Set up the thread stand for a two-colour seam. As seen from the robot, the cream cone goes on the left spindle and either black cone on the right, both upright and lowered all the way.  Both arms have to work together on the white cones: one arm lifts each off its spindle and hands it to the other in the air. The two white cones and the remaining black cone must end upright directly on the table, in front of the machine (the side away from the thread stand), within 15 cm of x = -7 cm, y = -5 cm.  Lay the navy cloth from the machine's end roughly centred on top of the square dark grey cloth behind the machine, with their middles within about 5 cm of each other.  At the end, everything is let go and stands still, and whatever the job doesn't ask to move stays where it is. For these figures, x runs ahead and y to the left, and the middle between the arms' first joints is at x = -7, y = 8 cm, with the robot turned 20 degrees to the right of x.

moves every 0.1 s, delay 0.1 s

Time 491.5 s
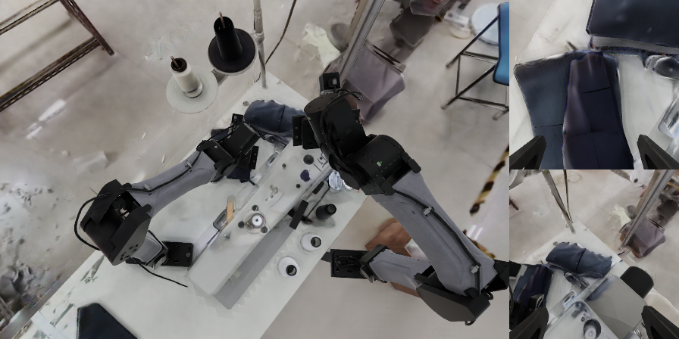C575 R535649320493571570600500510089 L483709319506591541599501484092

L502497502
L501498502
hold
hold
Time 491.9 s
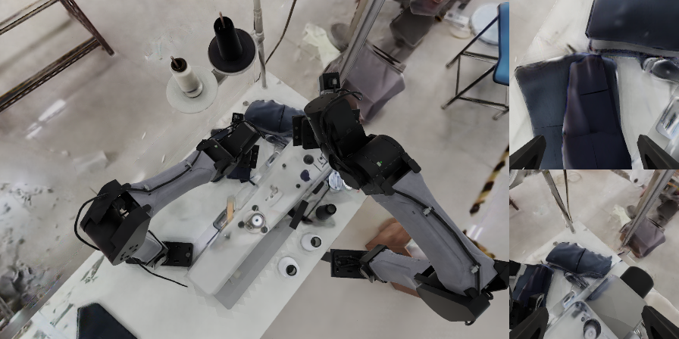C575 R535649320493571570600500510089 L484709319506591542599501484092

hold
L499500500502502499500
L497500499504504498500
L493500499508510497491
L490502499511515495491
L491502501514519494488
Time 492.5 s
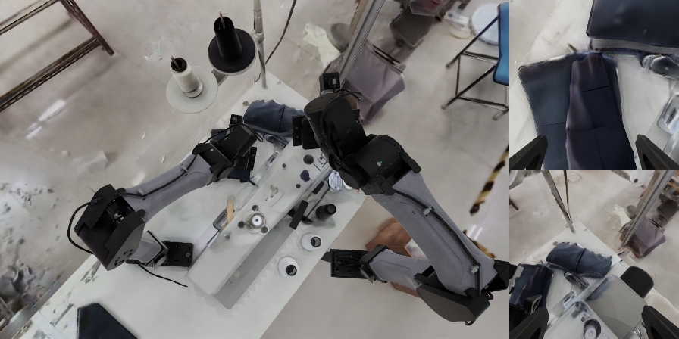C575 R535649320493571570600500510089 L482708318508589544598501480086

L494500504515522492493
L498498506516525490490
L501496506516527489493
L503497506516529489490
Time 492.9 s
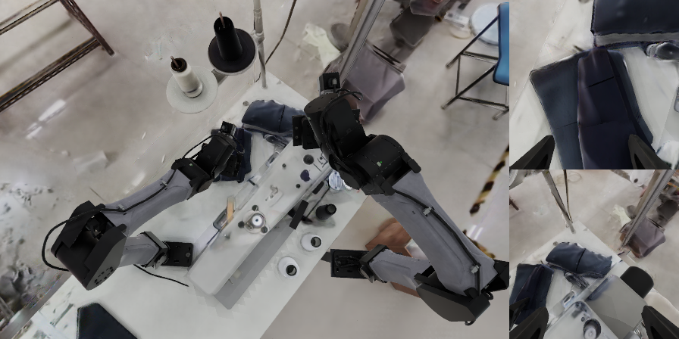C575 R535649320493571570600500510089 L475709317519583552594500465072

L504497505515530490494
L505498504514531490492
L505497504513532491495
L506498503512534491493
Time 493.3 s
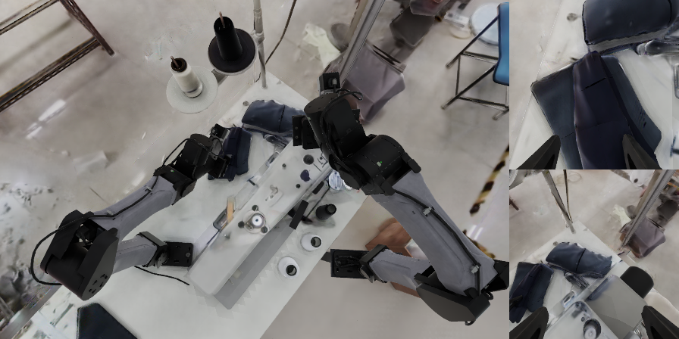C575 R535649320493571570600500510089 L471709319536576554584499446062

L506499502511535492500
L508503501509536493500
L509507500506537494500
L510507501504537494500
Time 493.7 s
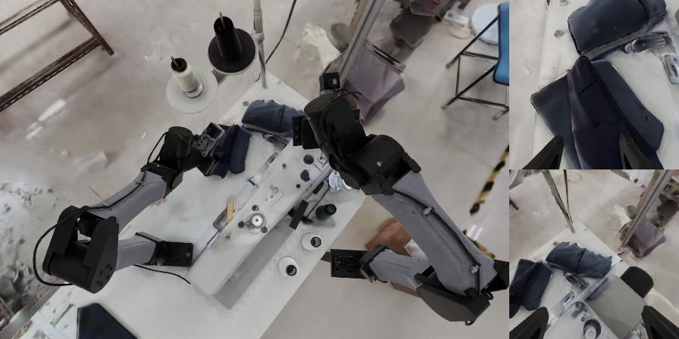C575 R535649320493571570600500510089 L469709322553570548568499427056

L508507501504536495500
L507511497501536496495
L506514493499536497495
L506517491497533498500
